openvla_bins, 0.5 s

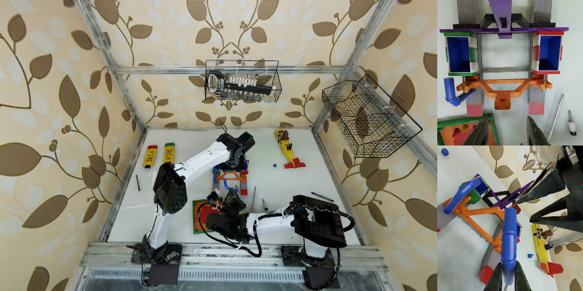R 60 202 789, 7 -63 77, 60 -60 -54, 11. L 61 107 836, 5 42 91, 100 0 -6, 37. Camera 871, -2 -64 -77

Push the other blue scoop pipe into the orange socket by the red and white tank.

141 136 122 129 78 182 0 128 128 129 128 128 128 97
